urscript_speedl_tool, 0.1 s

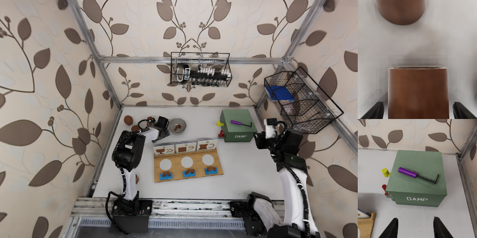R 405 636 418, -6 50 86, 100 0 7, 40. L -141 871 568, -11 86 50, 90 -14 42, 78. Camera 898, -1 77 63, 100 1 0

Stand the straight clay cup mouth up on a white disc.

speedl(in_tool([0.000, 0.000, 0.000, 0.00, 0.00, 0.00]), a=5) # right
rq_move(40) # right
speedl(in_tool([0.000, 0.000, 0.000, 0.00, 0.00, 0.00]), a=5) # left
rq_move(58) # left
